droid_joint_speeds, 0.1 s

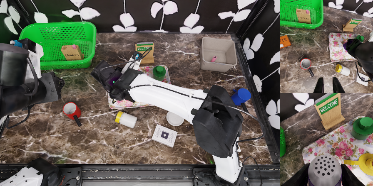R joints 55 121 96 -39 42 73, 374 35 132, 74 -10 -67, -37 -89 -27, 51. L joints -29 56 76 -68 -9 -30, 237 221 305, 64 -15 -75, 5 -97 24, 16. Camera -3 -2 719, 45 -1 -89, 0 -100 1

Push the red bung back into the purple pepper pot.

[0.08, 0.45, 0.14, 0.64, 0.58, -0.62, 0.57, 0.01, -0.01, -0.01, 0.00, 0.01, 0.01, 0.83]
